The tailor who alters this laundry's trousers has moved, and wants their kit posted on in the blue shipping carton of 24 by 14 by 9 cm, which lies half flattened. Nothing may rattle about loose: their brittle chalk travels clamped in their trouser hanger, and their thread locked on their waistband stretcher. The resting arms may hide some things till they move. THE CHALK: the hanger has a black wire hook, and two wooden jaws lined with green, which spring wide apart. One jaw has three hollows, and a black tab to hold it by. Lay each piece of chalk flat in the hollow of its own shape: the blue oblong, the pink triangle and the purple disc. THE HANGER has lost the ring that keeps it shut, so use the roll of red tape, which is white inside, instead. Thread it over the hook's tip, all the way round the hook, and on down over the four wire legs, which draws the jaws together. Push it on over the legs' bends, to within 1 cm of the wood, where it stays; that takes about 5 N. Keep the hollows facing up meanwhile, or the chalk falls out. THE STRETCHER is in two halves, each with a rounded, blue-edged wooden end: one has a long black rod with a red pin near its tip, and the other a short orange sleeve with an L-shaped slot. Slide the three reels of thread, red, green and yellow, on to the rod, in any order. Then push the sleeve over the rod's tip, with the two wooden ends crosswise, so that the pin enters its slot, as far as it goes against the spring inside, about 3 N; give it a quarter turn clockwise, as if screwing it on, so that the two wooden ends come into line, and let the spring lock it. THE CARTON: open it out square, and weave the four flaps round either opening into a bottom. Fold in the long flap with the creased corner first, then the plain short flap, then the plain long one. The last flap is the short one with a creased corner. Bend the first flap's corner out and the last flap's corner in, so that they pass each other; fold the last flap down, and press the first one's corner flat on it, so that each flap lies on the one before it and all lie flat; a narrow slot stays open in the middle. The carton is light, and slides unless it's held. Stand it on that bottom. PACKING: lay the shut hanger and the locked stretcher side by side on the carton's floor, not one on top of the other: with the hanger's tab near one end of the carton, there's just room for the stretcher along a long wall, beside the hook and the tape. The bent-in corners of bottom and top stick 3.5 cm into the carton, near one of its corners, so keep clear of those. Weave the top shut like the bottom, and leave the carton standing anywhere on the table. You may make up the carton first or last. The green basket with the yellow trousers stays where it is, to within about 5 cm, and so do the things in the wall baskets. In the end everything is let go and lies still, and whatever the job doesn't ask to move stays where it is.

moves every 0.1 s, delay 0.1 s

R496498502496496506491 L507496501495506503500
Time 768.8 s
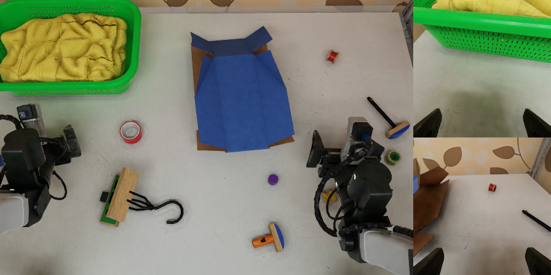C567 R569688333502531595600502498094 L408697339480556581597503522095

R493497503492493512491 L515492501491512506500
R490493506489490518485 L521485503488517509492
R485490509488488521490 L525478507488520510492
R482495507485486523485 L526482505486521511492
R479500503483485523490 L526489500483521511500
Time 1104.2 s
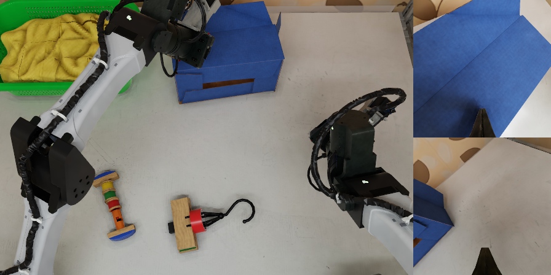C567 R566678337518557580578541453000 L500670375550578539578479442000

R500502500 L502508479514506509500
L503506471517508513500
L503507467518509516500
L503507467519510516500
L502508468520510517500
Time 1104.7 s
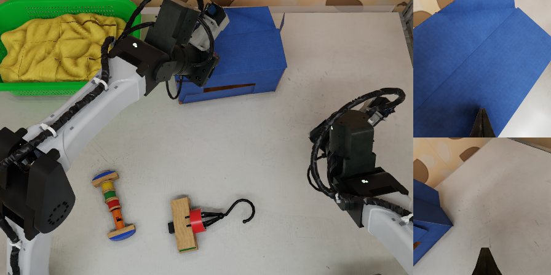C567 R566679337518558580578540453000 L502670367545573551575499434000

L500508470520510517500
L499508472521509517500
L498508473522509516500
L498508474523509516500
L498507475523508515500
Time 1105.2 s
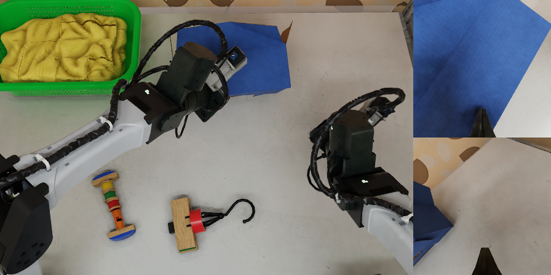C567 R566679337518558580578540453000 L505672353540568561563528427000

L497505477524508515500
L496502479525507514500
L496498481527507513500
L498491482529507511500
L500491481526505506500
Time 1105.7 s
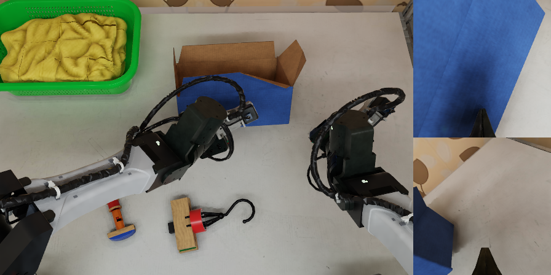C567 R566679337518558580578540453000 L506683339536563569542556428000

L502494479522503503500
L501493484517501500500
L500498482513500498500
L498503482510498496500
L496508480507498496500
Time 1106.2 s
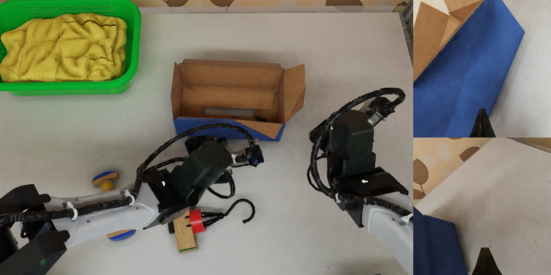C567 R566679337518558580578540453000 L508689329537553576531570436000

L497503487506498496500
L493494489505497495500
L490489490504496495500
L487488487502496496500
L489482487502497496500
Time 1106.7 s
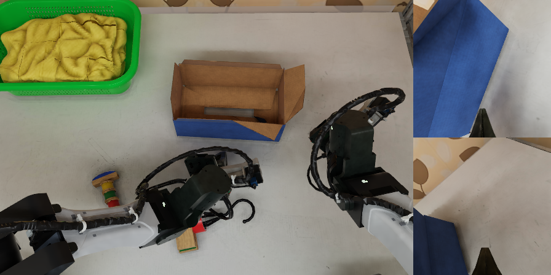C567 R566679337518558580578540453000 L508692321537551578531573438000

L489481490502497496500
L487487491502497497500
L486494491501497499500
L486496491
L487494491
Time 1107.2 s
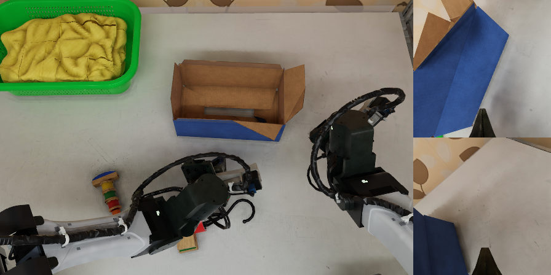C567 R566679337518558580578540453000 L507687318538548579533573440000

L488492492
L489494495
L489496497
L489498498
L490498498
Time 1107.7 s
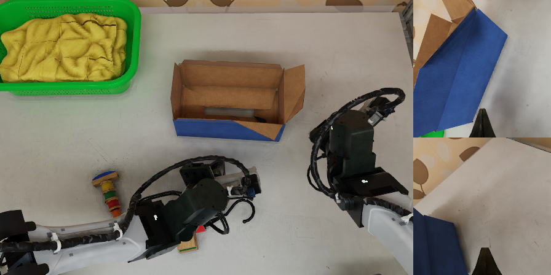C567 R566679337518558580578540453000 L506686317538548579533573440000

L490497498
L490497498
L491497498
L491497498
L491496499
L491496499
L491497499
L491496499
L491496499
L491497499
L491496499
L491496499
L491496499
L491496499
L491496499
L493497499
L495498500
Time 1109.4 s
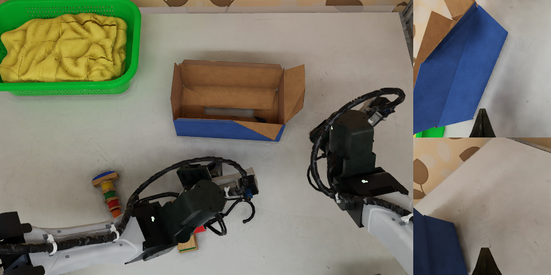C567 R566679337518558580578540453000 L505686316537548580534573440000

L498499500
L499500500
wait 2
R492501495501492498514 L491492496497493496514
R484503490501484496509 L482485491494487493508
R477503485501477494514 L475481487491481490509
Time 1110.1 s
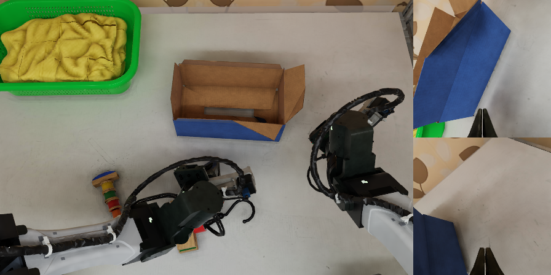C567 R565680336517559579580539454007 L503684315535548580537572441006

R471496486504473494506 L472483486490478490500
R468492488505470494513 L470489487489476491509
R467494488505469494509 L470491488488476491507
R467495488505469494513 L469492488488475491510
R466496487505469494509 L468493488488475490506
